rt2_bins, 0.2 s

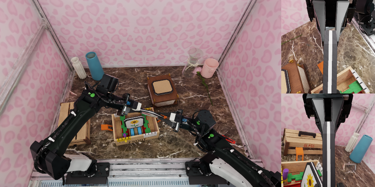R 180 -63 276, 31 95 1, 89 -29 35, 19. L 203 35 298, -8 -87 -50, -89 28 -35, 12. Camera -136 20 940, 55 1 -83, -1 -100 -2

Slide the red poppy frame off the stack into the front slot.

0 128 128 129 128 129 128 134 128 128 128 128 128 128 255
